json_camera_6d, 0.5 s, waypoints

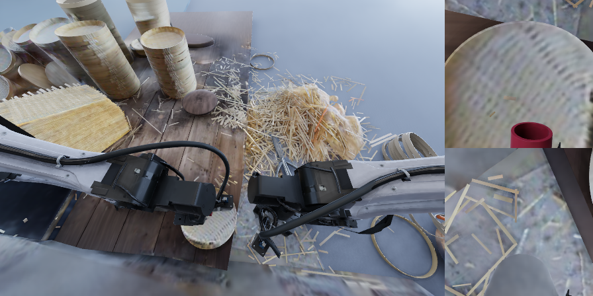R 132 219 434, -16 70 70, -78 -52 34, 53. L -56 180 434, 35 51 79, -3 85 -53, 50. Camera 564, -3 -49 -87
{"right": {"position": [0.132, 0.219, 0.434], "rotation": [-0.600, 0.492, -0.631, -0.784, -0.520, 0.339], "gripper": 0.053}, "left": {"position": [-0.056, 0.180, 0.434], "rotation": [0.937, -0.158, -0.311, -0.033, 0.848, -0.529], "gripper": 0.050}}

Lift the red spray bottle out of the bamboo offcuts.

{"right": {"position": [0.130, 0.217, 0.433], "rotation": [-0.603, 0.489, -0.630, -0.780, -0.527, 0.338], "gripper": 0.048}, "left": {"position": [-0.055, 0.175, 0.430], "rotation": [0.932, -0.164, -0.324, -0.034, 0.850, -0.526], "gripper": 0.045}}
